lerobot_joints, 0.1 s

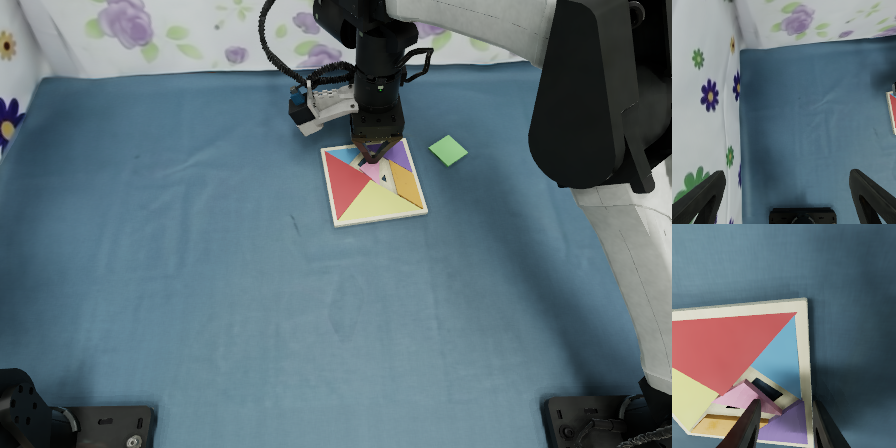R joints 34 145 127 -77 -2 -57, 383 -42 18, -9 -3 -100, 100 2 -9, 38. L joints 12 78 99 -85 6 12, 277 351 316, 46 -1 -89, -2 -100 0, 94. Camera -5 31 497, 47 -3 -88, -2 -100 3
{"right_j1.pos": 34.4, "right_j2.pos": 145.3, "right_j3.pos": 127.3, "right_j4.pos": -77.0, "right_j5.pos": -1.6, "right_j6.pos": -57.0, "right_grip.pos": 41, "left_j1.pos": 12.2, "left_j2.pos": 78.1, "left_j3.pos": 99.2, "left_j4.pos": -84.6, "left_j5.pos": 5.9, "left_j6.pos": 12.0, "left_grip.pos": 100}

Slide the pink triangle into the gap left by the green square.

{"right_j1.pos": 34.1, "right_j2.pos": 140.8, "right_j3.pos": 126.8, "right_j4.pos": -76.4, "right_j5.pos": -3.0, "right_j6.pos": -56.0, "right_grip.pos": 40, "left_j1.pos": 12.2, "left_j2.pos": 78.1, "left_j3.pos": 99.2, "left_j4.pos": -84.6, "left_j5.pos": 5.9, "left_j6.pos": 12.0, "left_grip.pos": 100}
